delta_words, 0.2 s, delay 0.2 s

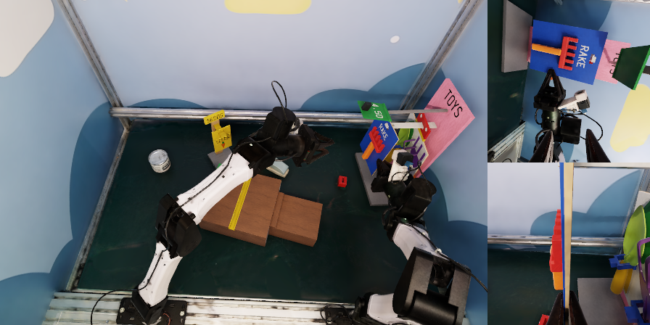R 419 754 506, -8 14 99, 100 4 8, 4. L 223 645 489, 93 30 20, 26 -94 22, 33. Camera 963, -1 83 56, 100 1 0

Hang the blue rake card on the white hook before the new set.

R right 7 up 2 away 2 cw 1 close 4 L right 0 tipaway 0 open 1
